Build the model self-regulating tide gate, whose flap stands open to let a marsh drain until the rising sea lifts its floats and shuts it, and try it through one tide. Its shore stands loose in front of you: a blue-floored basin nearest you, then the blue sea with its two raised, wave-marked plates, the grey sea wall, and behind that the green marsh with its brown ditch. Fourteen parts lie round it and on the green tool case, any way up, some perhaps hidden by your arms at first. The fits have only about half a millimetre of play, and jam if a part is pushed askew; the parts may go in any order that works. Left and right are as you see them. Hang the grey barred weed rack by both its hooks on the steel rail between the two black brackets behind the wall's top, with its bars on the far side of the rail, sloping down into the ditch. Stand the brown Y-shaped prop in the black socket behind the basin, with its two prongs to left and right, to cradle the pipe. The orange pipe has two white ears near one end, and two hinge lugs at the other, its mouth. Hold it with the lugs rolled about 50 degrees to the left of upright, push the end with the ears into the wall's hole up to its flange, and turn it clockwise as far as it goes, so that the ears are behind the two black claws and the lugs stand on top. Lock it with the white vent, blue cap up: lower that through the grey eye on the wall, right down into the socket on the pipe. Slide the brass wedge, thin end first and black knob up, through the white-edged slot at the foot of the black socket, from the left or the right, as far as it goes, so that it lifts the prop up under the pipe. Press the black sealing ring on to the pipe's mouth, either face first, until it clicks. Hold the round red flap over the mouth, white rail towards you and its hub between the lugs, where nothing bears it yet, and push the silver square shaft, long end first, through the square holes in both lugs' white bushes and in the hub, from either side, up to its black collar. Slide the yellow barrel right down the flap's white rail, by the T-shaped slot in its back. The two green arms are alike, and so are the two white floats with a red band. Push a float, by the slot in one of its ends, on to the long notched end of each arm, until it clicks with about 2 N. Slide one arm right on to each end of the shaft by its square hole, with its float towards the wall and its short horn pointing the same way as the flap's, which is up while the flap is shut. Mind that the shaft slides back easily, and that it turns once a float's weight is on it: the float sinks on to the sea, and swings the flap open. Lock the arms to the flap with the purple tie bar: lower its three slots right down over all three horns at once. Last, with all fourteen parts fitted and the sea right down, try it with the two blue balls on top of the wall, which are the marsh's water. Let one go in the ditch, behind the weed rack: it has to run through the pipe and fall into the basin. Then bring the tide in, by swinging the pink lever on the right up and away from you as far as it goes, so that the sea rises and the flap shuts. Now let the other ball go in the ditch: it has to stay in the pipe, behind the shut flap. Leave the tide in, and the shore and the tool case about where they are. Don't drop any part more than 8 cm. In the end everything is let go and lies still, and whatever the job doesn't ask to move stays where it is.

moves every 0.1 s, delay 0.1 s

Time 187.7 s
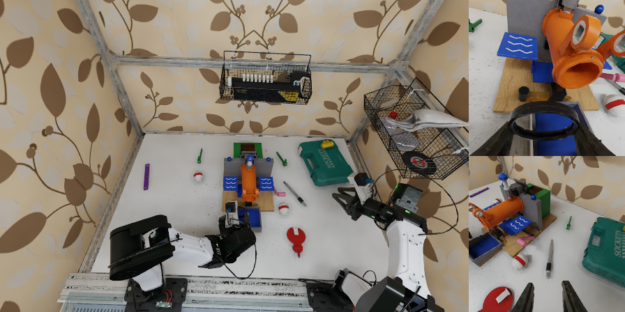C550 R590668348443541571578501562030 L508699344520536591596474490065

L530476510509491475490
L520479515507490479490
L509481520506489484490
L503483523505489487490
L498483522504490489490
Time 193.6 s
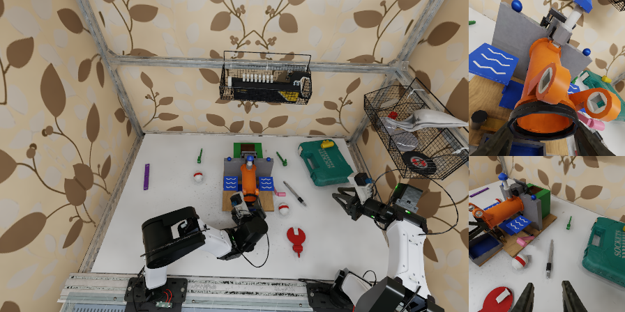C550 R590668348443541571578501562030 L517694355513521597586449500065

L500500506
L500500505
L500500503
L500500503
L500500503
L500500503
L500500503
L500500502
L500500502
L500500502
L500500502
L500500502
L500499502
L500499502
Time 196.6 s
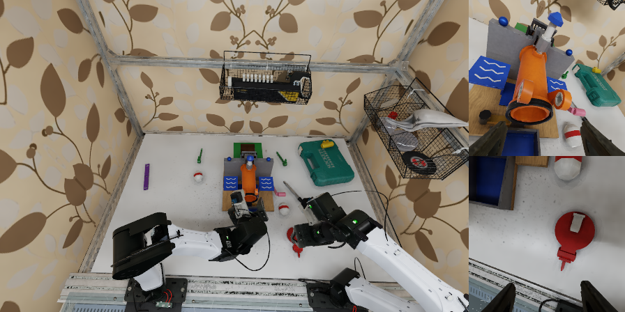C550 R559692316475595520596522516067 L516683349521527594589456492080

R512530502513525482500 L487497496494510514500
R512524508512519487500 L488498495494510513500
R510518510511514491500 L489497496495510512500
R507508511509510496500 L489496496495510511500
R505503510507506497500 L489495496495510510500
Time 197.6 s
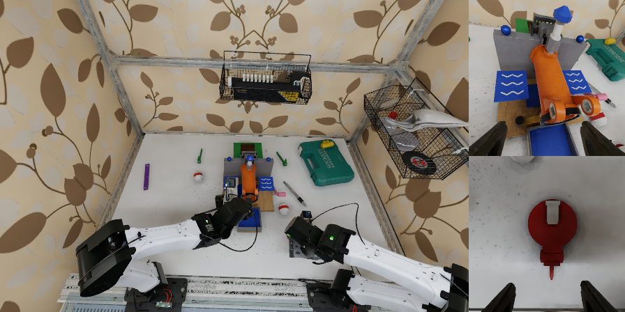C550 R561703313499595531600502495067 L506681353529545585595478480080

R503501503502501498500 L490494494497509506500
R502500501 L490494494497509506500
L490495493497509506500
L490495493497510506500
L491495493497510505500
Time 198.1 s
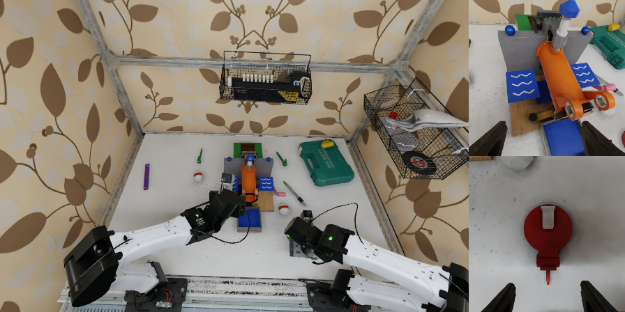C550 R562704314502594533600500494067 L500680354532551580595484473080

L490494492497510505500
L491494492497510504500
L490495491496511504500
L489495490496511505500
L488497488496514505500
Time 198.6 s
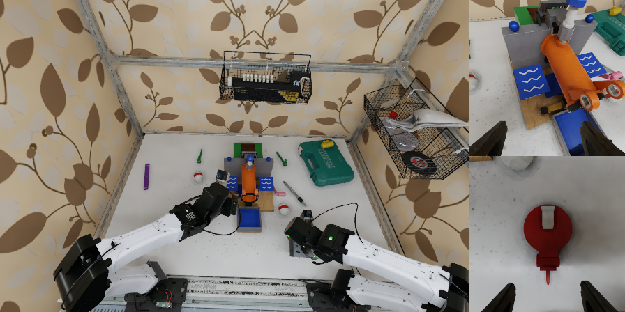C550 R562704314502594533600500494067 L494680355535558574593489465080

L488497486496516505500
L483498482495521506500
L479500478494526506500
L472496475496530503500
L468492473498533500500
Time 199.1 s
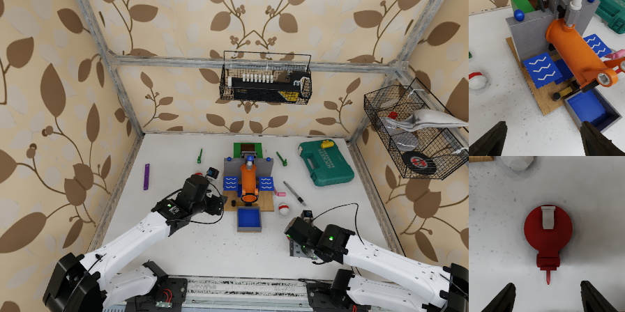C550 R562703314502594534600500494067 L484680354542565563587492451080

L468486473504532496500
L470483473508532493500
L471478478515527491500
L470474483519522490500
L466472490521513491500
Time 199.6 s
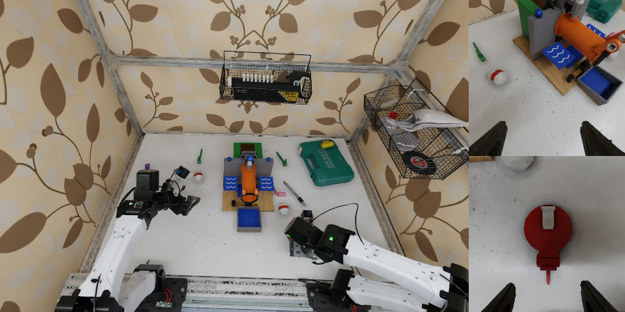C550 R562703314502594534600500494067 L461675352557559558575492435080

L462472496521506493500
L470477499516502495500
L480482500511501496500
L497487497506504497500
L506491496504505498500
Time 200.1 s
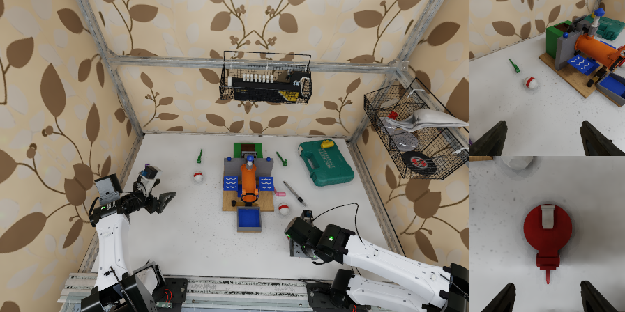C550 R562703314502594533600500494067 L442669354557543570578500437080

L510494495502505498500
L511496495501504497500
L510497495500504497500
L510497495500503497500
L509497495500503498500
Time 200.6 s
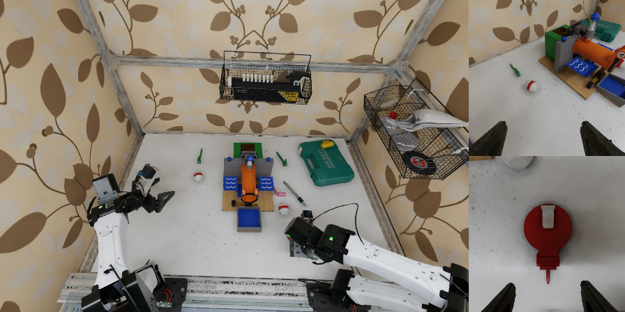C550 R562704314502594533600500494067 L442667354559541570576501435080

L506498496
L504499497
L503500499
hold
hold
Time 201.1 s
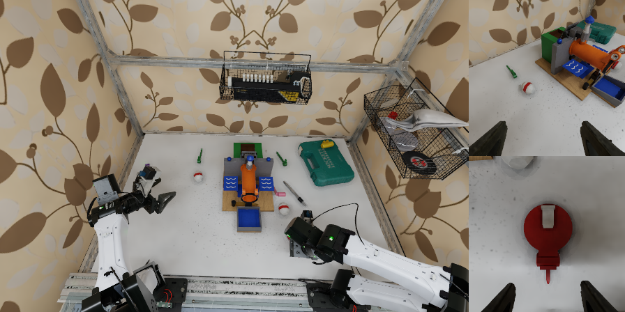C550 R562704314502594533600500494067 L443667353560540569575500434080

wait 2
R498503502
R497505504501500501500
R497512506
R496518508
R495521509
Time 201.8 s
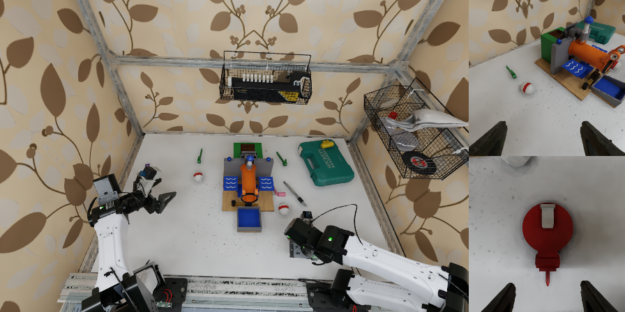C550 R562706314502594533600500494068 L443667353561540569575500434080

R495521511502500502500
R495518512503500503500
R495516513503500503500
R494514513502500503500
R495513512
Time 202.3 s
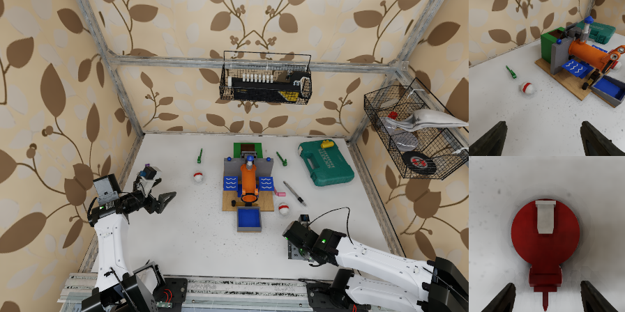C550 R563714315503595532600499494068 L443667353561540569575500434080

R496510509
R497507507501500501500
R497503506
R497502506
R498500506
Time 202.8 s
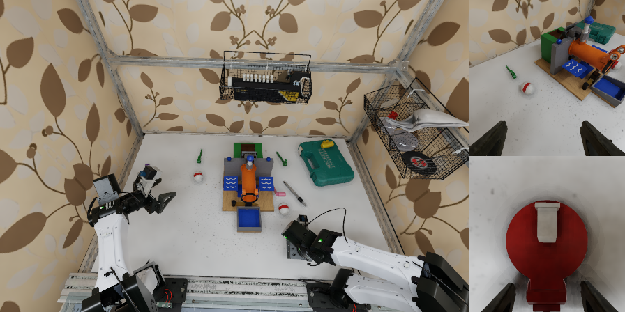C550 R563718316502595532600499495068 L443667353560540569575500434080

R498500506
R498500505
R498500505
R498500504
R498499503
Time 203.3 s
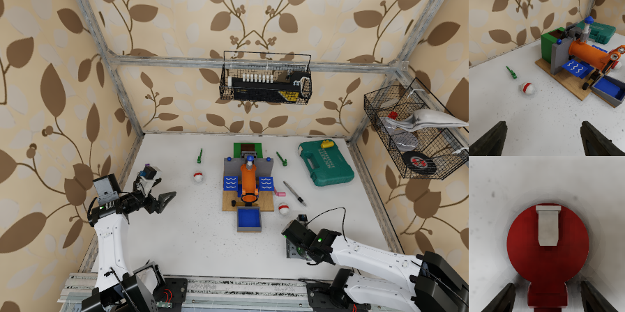C550 R562718317502595533600500494068 L443666353560540569575500434080

R499499502
hold
hold
hold
hold
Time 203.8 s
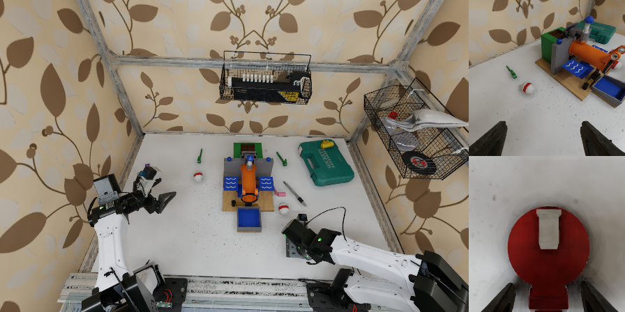C550 R562718317502594533600500494068 L443667353560540569575500434080

R499499500500500501460
R499499500500500501460
R499499500501500500460
R499499500501500500466
R499499500501500500466
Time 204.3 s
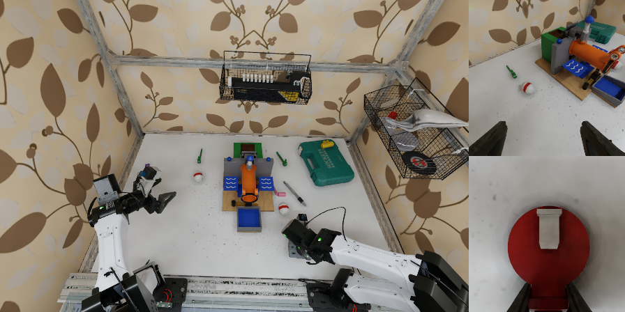C550 R562718317502594533600500494035 L443667353560540569575500434080

R500499501501501500466
hold
hold
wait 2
R502498500500500500490
R503496499500500499490
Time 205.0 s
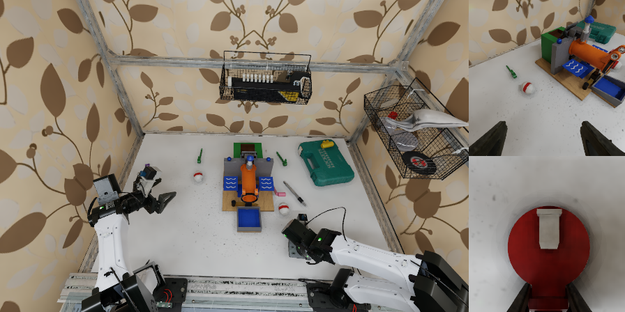C550 R562718317502594533600500494035 L443667353560540569575500434080

R503490497499498498490
R503486495497496497490
R495476495496489497490
R489470493494482497490
R477466491493471498490
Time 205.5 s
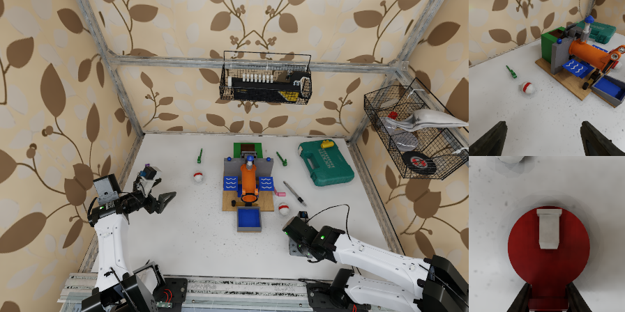C550 R561712318500594533600501497035 L443667353560540569575500434080

R470465489492464498490
R466471488492460498490
R466478488492459498490
R465486487493458497490
R462489488494456498490
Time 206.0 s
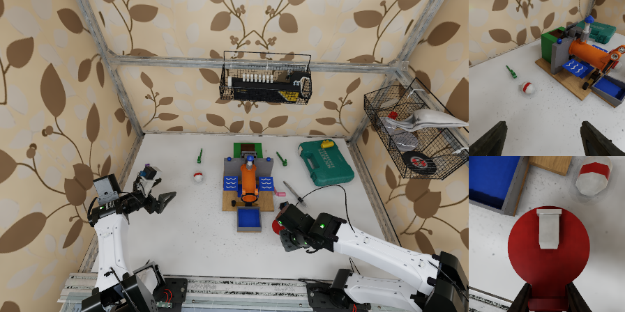C550 R548698319487595528593502536035 L443667353560540569575500434080

R456492489496454499490
R453494491497453501490
R451498492499455502490
R449501494500456504490
R451505496501460505490
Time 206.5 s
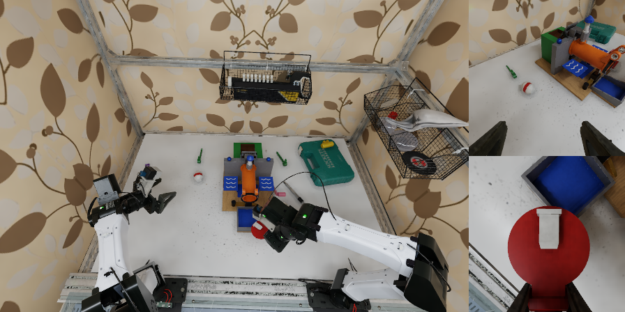C550 R533695318479596516564501577035 L443667353560540569575500434080

R454508496501464505490
R459509496501469505490
R462510496501473505490
R466510497501476505490
R468512497501478506490
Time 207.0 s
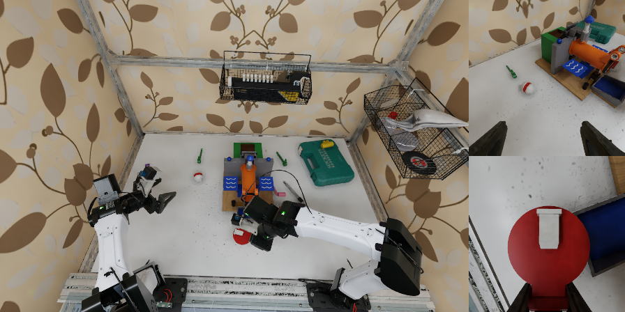C550 R520699319473596509532500595035 L443667353560540569575500434080

R470513497500480506490
R471514496500481506490
R472516496500483505490
R473518496500484505490
R477520496499487505490
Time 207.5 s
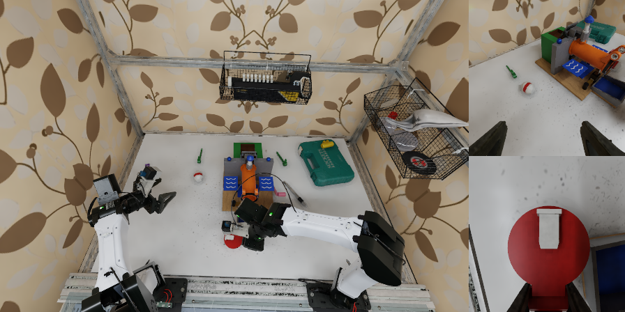C550 R512706320471595506514498599035 L443667353560540569575500434080

R481521496499489505490
R486520495498492504490
R491522493498493503490
R495523491497495502490
R497522490496495501490
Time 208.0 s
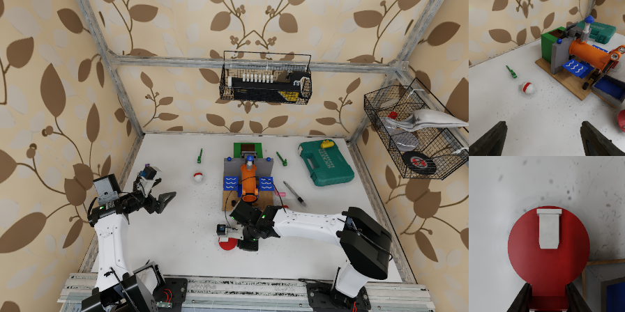C550 R508712321468595506507496600035 L443667353560540569575500434080

R497518491496496501490
R497515491496496501490
R498512490496496501490
R499510490496496501490
R499510490496496500490
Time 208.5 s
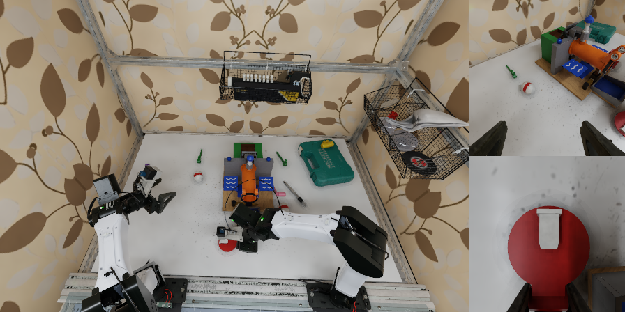C550 R508715321468594506507496600035 L443667353560540569575500434080

R500509490495496500490
R500509490495496500490
R499509490496496500490
R500508491496496500490
R500505494497497500490
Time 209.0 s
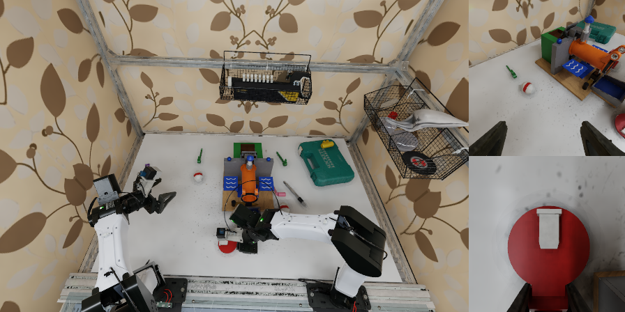C550 R508717320467595503505498600035 L443667353560540569575500434080

R500502497
R499500499
hold
hold
hold
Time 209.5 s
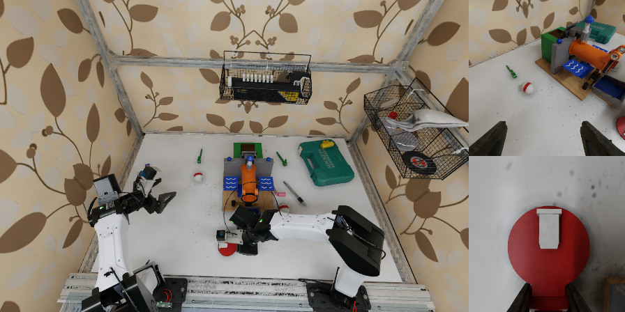C550 R507718319467594500502501600035 L443667353560540569575500434080

R501500501501501500514
R501500501501501500505
hold
hold
hold
hold
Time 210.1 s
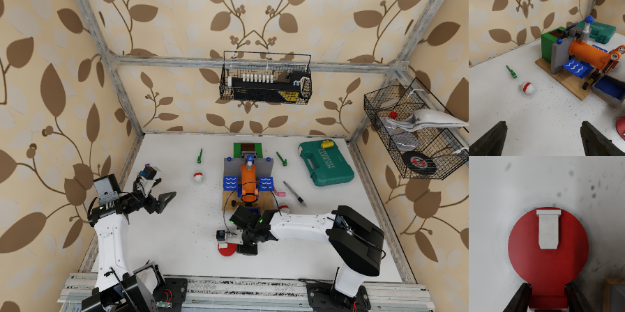C550 R507718319467594500502500600040 L443667353560540569575500434080

hold
R500499501501501500512
R500498501500500500512
R500498501500500500507
hold
hold
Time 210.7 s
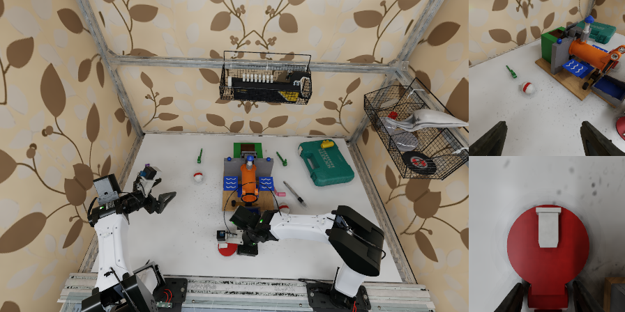C550 R508718319467594501503500600051 L443667353560540569575500434080

hold
R501498500
R501497500
R504493499499500499500
R507488499
R508479500
R507472501
R507469501500500500500
R509469501
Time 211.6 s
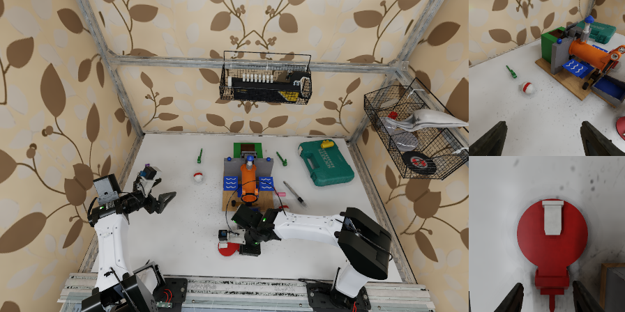C550 R510713318468595500503501600051 L443667353560540569575500434080

R515467505499502498500 L505503498495500501500
R521464509498505497500 L509506497489500502500
R530461522499511497500 L525512495482505507500
R538461532499515497500 L535515495478509511500
R548468540499520497500 L547525489476515516514
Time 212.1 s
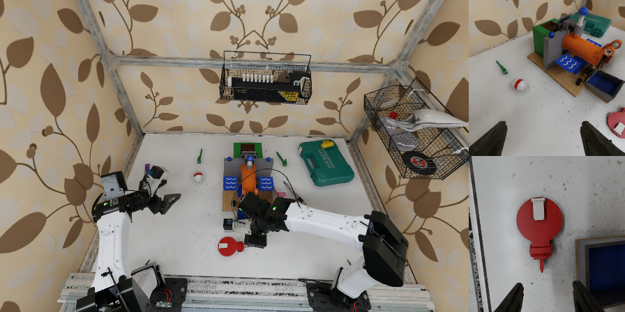C550 R515699322468595503510500599051 L450669352563549561571497429080

R553475545499523496500 L550535482475517520514
R556485543498524496500 L550541474477519525508
R554489541498524496500 L546541470480520528500
R552494537498523497500 L541540466486521531500
R550495535499523498500 L537538464491521533500
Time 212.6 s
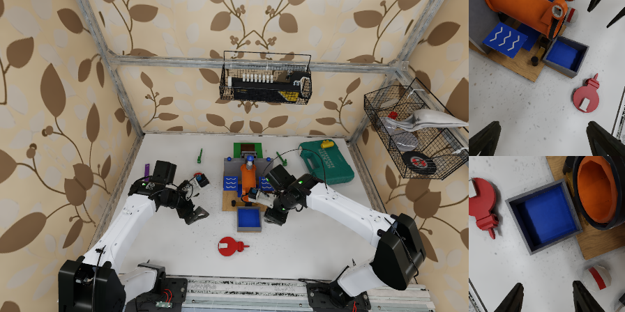C550 R536692340474596511542501591051 L476682342560577520543490410093

R552498535499524498500 L533538462497522533500
R555500537500525498500 L530537463501524533500
R560506538500526498500 L524536468504521528500
R562512539500526498500 L520535474506519523500
R557523537499524498500 L510526485506511516500
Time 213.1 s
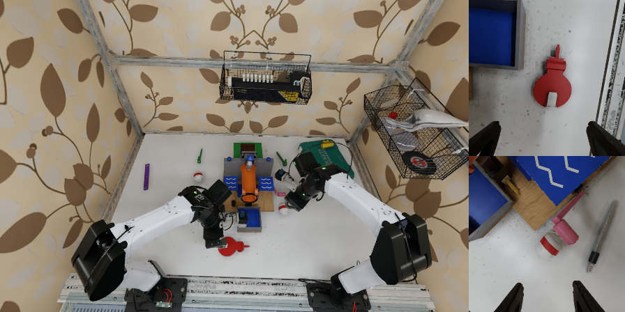C550 R560692354481597518570500571051 L493698322530595497505496400093

R552531534499521498500 L504520494504506510500
R536531524499515499500 L497513501503501507500
R525529514498510499500 L495508502502499505500
R511519507499505499500 L495505502501498504500
R505512505 L496505501500499503500
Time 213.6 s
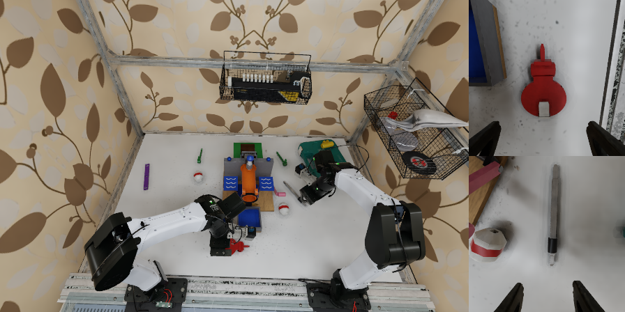C550 R577701362488597519585500553051 L496703319521598500496500400093

R503508503 L496505501
R503507502 L496505500
R503508501 L496504500
R503508500 L497502500
R503507500 L498501500
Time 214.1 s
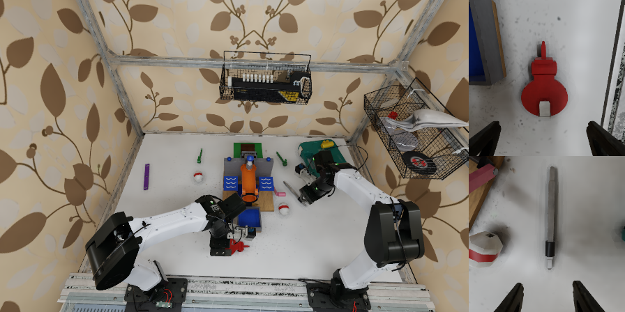C550 R577702363488597520585500552051 L495704319519598500496501400093

R503505500
R502502500
hold
hold
hold
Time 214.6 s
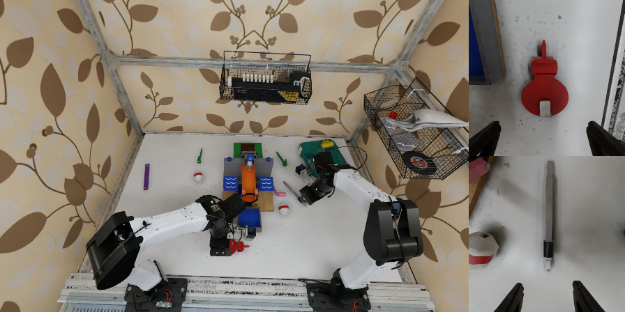C550 R578704363489597519586500551051 L495704319519598500497501400093

R499503502 L502503501501499499500
R499506505501500501500 L504507502
R498514507 L504515502
R497521508502500501500 L505522503
R496525507 L506525503
R495525508 L508525503502499497500
R495521508502500501500 L510521504502500497500
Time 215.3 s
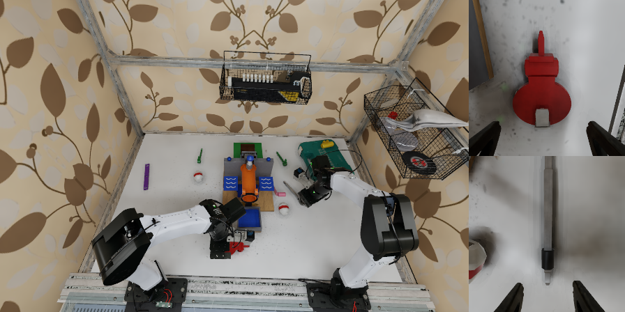C550 R578712364489598518586500551051 L494712318516599499498499400093

R494518509 L510518503502500497500
R495512506 L509513503502500497500
R495508504501500501500 L506510502502500498500
R496503503 L506505502
R496501503 L505502502
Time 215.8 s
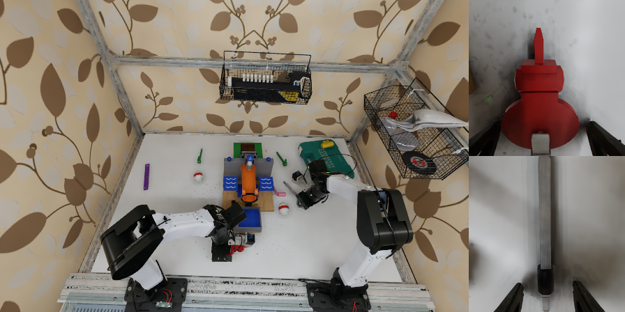C550 R577718365489598519587500550051 L495718318516599499498499400093

R497500502 L504500502
R497500502 L503500501
R497500501 L503500501
R496500501 L502500501
R497500501 L502500501
R497500501
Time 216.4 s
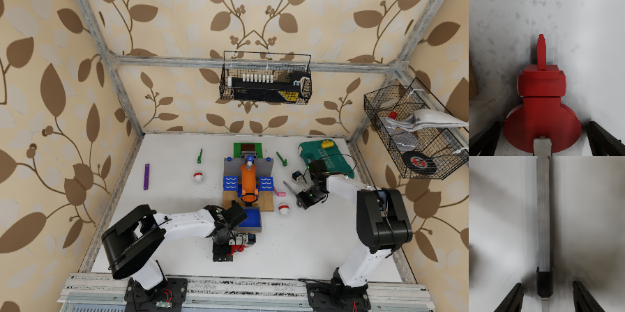C550 R577718366489597519587500550051 L496719319517598500498500400093

R497500501
R497500501
R497500501
R498500500
hold
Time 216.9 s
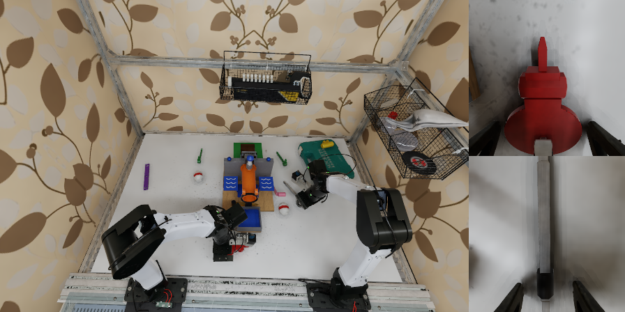C550 R577718366488597520587500550051 L496719319518598500498501400093

hold
hold
R499500500500499500460 L500500500500500500460
R499500500500499500460 L500501500500500500460
R500500499499500500468 L500501500500500500460
R502500499499500499486 L500500500500500500460
